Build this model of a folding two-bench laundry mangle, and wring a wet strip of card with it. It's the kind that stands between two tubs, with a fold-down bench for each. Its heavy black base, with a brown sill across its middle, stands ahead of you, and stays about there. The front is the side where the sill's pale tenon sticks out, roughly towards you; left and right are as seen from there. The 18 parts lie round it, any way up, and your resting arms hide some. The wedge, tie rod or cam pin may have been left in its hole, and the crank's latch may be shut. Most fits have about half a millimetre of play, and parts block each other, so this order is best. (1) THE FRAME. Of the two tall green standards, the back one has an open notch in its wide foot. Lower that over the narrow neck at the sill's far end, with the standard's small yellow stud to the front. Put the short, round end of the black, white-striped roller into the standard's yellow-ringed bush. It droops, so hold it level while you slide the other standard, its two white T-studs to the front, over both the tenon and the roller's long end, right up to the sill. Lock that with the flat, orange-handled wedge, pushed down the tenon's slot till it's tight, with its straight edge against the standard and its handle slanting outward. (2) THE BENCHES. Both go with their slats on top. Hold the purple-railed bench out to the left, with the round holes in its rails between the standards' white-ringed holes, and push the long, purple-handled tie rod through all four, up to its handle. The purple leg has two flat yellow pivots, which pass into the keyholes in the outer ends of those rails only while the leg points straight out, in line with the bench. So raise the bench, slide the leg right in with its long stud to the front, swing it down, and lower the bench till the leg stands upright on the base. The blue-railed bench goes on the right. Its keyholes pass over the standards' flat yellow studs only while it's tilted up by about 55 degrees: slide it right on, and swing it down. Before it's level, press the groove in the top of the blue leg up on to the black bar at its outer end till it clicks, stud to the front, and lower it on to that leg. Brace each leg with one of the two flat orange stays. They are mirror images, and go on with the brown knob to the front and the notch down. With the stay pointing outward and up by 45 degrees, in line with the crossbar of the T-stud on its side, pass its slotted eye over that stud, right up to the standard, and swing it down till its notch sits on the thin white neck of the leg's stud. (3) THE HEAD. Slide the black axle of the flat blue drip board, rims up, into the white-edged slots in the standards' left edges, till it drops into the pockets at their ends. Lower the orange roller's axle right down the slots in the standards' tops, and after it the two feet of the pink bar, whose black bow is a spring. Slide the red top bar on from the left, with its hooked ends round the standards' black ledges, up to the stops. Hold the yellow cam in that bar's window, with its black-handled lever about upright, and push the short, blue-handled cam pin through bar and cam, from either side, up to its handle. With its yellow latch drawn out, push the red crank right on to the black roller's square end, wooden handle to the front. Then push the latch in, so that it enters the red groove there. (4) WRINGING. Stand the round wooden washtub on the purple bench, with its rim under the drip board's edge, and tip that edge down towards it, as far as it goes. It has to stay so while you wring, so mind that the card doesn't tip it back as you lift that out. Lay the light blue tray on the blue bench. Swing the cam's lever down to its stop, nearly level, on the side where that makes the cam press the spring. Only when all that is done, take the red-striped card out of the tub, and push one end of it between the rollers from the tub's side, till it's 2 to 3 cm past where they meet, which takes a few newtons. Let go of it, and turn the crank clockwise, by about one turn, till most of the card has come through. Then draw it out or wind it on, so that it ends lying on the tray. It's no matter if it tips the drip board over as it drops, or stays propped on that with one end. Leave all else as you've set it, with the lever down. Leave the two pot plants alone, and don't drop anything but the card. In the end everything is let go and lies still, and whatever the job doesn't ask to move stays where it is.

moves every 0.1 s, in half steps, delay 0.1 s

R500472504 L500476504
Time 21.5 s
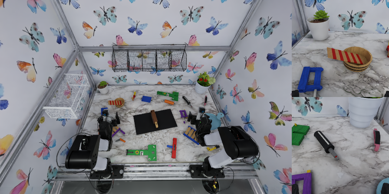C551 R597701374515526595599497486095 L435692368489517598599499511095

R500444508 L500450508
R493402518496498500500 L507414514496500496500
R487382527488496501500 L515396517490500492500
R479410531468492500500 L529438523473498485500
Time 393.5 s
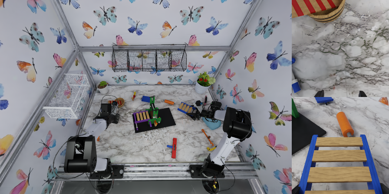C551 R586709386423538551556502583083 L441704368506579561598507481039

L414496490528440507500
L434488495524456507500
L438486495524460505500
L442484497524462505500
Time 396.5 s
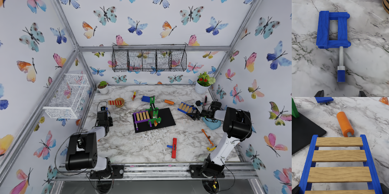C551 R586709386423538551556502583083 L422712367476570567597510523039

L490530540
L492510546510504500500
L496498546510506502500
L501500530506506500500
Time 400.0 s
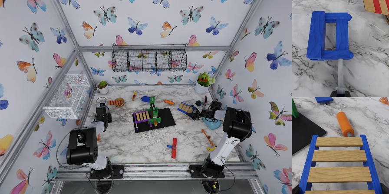C551 R586709386423538551556502583083 L420709373477571567597511522010

L498490504
L498494502
hold
hold
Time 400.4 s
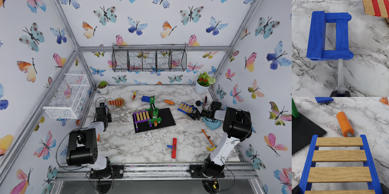C551 R586709386423538551556502583083 L420708373477570567597510522010

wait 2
R496500504490504498490 L499472512514502497490
R492500508480510495490 L501446522526506495490
R487498511472514491490 L517428523535512488490
R487492515469518487490 L537426518535520482490
R479464527473520483490 L562450511525526483490
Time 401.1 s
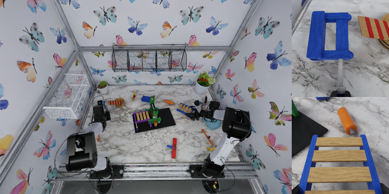C551 R583711386424543549558510581083 L420699376480561577598505521010

R472444533475520479490 L576472506515528487490
R464432536477522477490 L584488504508528490490
R463426528481524477490 L592486506508530498490
R467428518481526479490 L592478508510528504490
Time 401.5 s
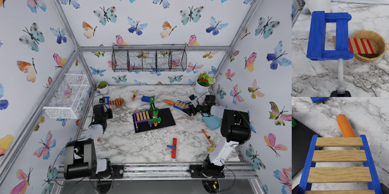C551 R576702390431554548563512577083 L429691378493553584600499508010

R469430511481528479490 L588470510512528509490
R487450511487524483490 L558478507510518508490
R488448505489524483490 L554474507512516511490
R488444499491524484490 L562464509514518511490
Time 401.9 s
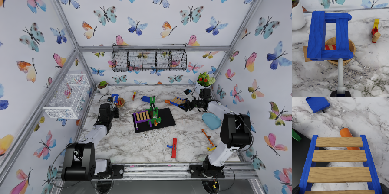C551 R569693391439562549569513571083 L443687379505549587600502493010

R480426499493526484490 L576456510517520513490
R484428503499520486490 L558460509516516511490
R486422499503522488490 L554454509518514511490
R486424495503522488490 L558448507520514511490
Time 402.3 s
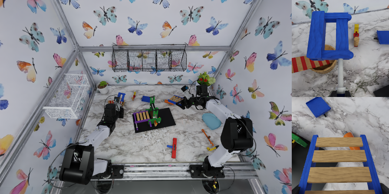C551 R564685389445567550574512566083 L454684379513545588598507482010

R480416489503522488490 L570442505522516511490
R482422495506518490490 L560448505518514509490
R488416491508520490490 L556448503520512509490
R493418486508522490490 L558446499520514509490
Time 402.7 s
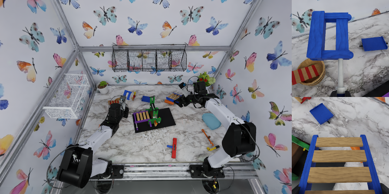C551 R559676387450569552578509562083 L463678378520540590596512474010

R485408479510522492490 L570442493522516509490
R491418486510520494490 L556448497518512505490
R499424488510520494490 L554446493520512505490
R504434490510520494490 L559448489520512505490
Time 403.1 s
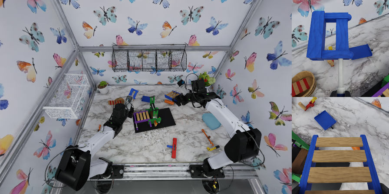C551 R554665383454568557581506558083 L474672376528534590592519465010

R501434484510518494490 L569442483522516505490
R503440488510516496490 L557448487518512503490
R510448498510514496490 L551446484520510501490
R516462507510512496490 L553444478520512501490
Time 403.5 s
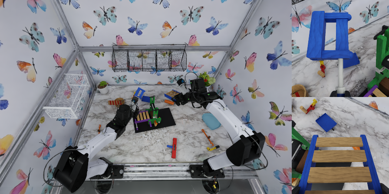C551 R552660380457569559584505554083 L484667373535528589588524458010

R514472509508510496490 L565440473522514501490
R512472509510508496490 L553448478518512501490
R512472511510508496490 L549446478518510501490
R508472508510506498490 L549444472518510499490
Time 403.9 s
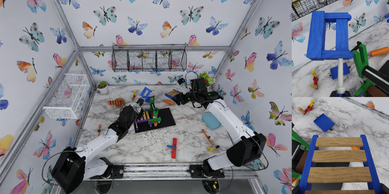C551 R553659380460569560585504552083 L494661368543522588583528452010

R504476506508504500490 L560438463522514499490
R502484502 L547448470518510499490
R500492502 L543446470518510497490
R498498502 L544444464518510497490
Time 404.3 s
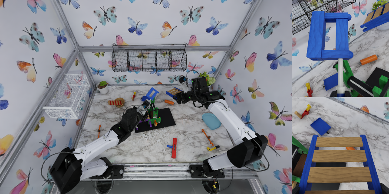C551 R554656380461567563586502550083 L502655362550516585578533447010

L554438455520512495490
L544446464516510495490
L538446464516510495490
L538446458516510495490
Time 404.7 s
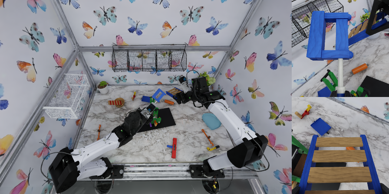C551 R554655380461567563586502550083 L510649355558510581574536443010

L543440448518512495490
L538446456516510493490
L530458463512510493490
L528470467510510494490
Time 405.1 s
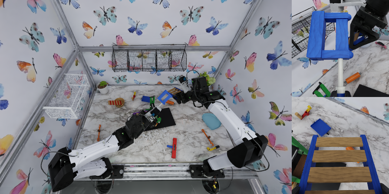C551 R554655381461566564586502550083 L517643347564504577569540440010

L528476467508510496490
L528478467506510496490
L521480473506508496490
L517480479504506494490
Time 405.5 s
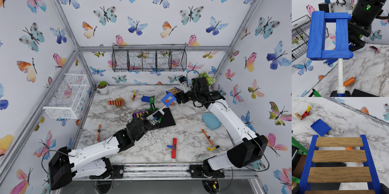C551 R554655381461566564586502550083 L520642342569502573566542437010

L515480481504506494490
L515482483504506494490
L515482483504506494490
L517484481504506494490
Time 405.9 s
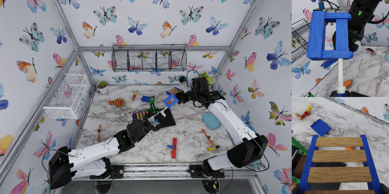C551 R554655381461566564586502550083 L522641339571501571564542436010

L515486483504506496490
L511488488502504496490
L506490494
L506490494
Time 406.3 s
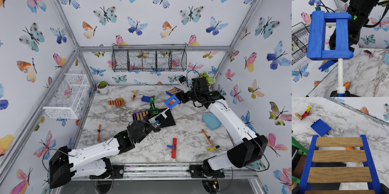C551 R554655381461566564586502550083 L524640338572499569563542435010

L506490494
L506490494
L506490496
L504490498
L502492500
hold
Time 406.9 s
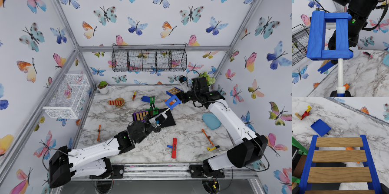C551 R554655381461566564586502550083 L524639337573498568563542434010

hold
L500504502
L500504502
L500504502
L502504502
L502504502
L502504502
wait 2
L515520481500508504490
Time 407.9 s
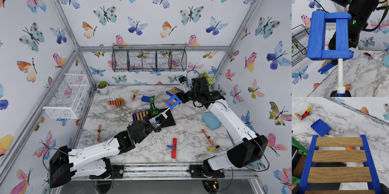C551 R554655381461566564586502550083 L524639337573498568563542434010

L530538461500516508490
L541556444499524512490
L530558457499520512490
L528572459505518518490
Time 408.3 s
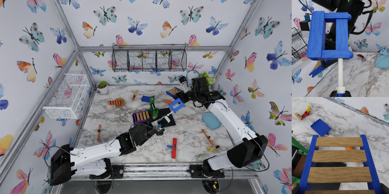C551 R554655381461566564586502550083 L528640333576498564559542431010

L532576453513520523490
L535576448515520525490
L535570478523510529490
L532558509533498532490
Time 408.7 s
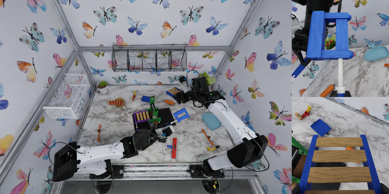C551 R554655381461566564586502550083 L533649326582503557549549428010

L528546537538488534490
L526530551543482532490
L521510563547478528490
L519496569547476526490
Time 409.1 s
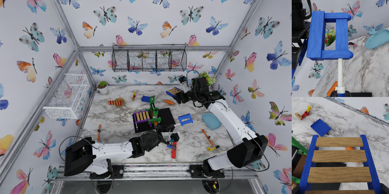C551 R554655381461566564586502550083 L541660329580509560538569438010

L513500571547476528490
L511508571545476530490
L509516570543474532490
L509522568540474534490
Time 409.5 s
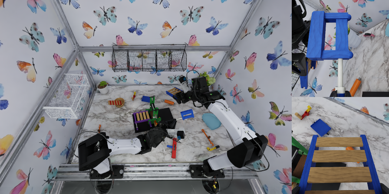C551 R554655381461566564586502550083 L545662339572506570533585458010

L505522566540472536490
L501520568540472536490
L493510568541468530490
L489500568543466526490
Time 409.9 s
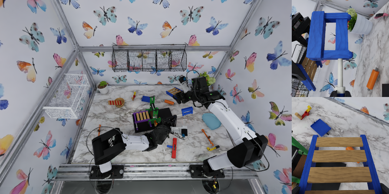C551 R554655381461566564586502550083 L548667349562504579521595479010

L481490563543464520490
L475484561541462516490
L467488557537460516490
L466496550533460514490
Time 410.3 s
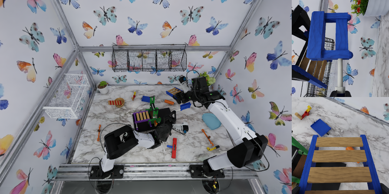C551 R554655381461566564586502550083 L547668358548494587512599501010

L470498535524470511490
L471506529518472511490
L471506525514474511490
L475510525512476509490
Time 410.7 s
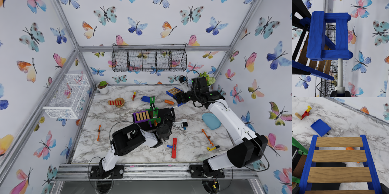C551 R554655381461566564586502550083 L545669363535485592506599514010

L477516519508482510490
L483510511506488508490
L488498505504492506490
L494492502502494504490
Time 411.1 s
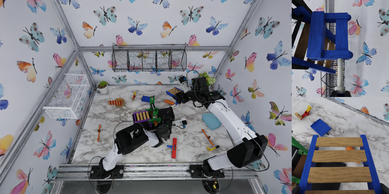C551 R554655381461566564586502550083 L542669365528481594502598519010

L496492500502496506490
L498492500500498506490
L498496500
L498496500
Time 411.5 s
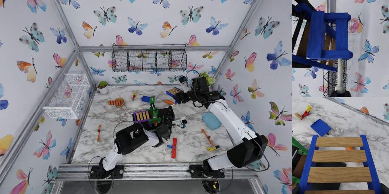C551 R554655381461566564586502550083 L542668366526481595501598520010

L498496500
L498496500
L500496500
L500494498
L498492498
L498492498
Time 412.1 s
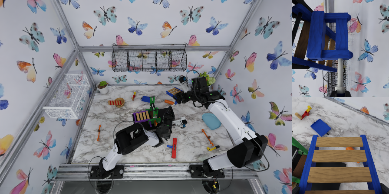C551 R554655381461566564586502550083 L542668366526482595499598519010

L498494498
hold
L500506500
L500506500
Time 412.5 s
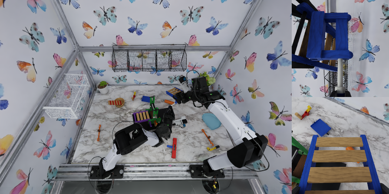C551 R554655381461566564586502550083 L542667366526481595500598519010

L500504500
L500504498
L500504498
L500504500
L500504500
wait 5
L500506504
L498512508502500500490
L498514510
L498508506502502500490
L500502504
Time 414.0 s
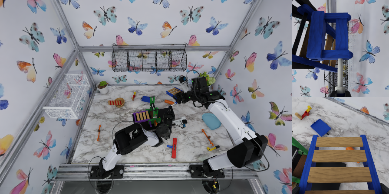C551 R554655381461566564586502550083 L542667365527481594500598520010

L500504504
L500502504
L500502504
L498502504
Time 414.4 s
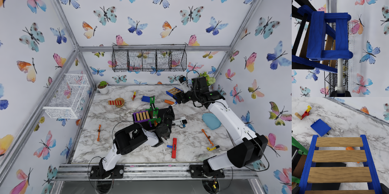C551 R554655381461566564586502550083 L542667365528480594500598520010

L498502504
L498502504
L498502504
L500502504
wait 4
L502496502
L502488502
L502488502
L504488504
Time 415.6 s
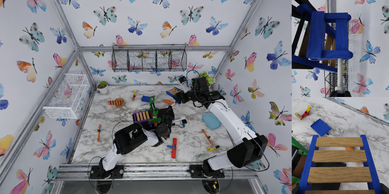C551 R554655381461566564586502550083 L542667366527481594499598520010

L506486504
L506486504
L508486502
L506488502
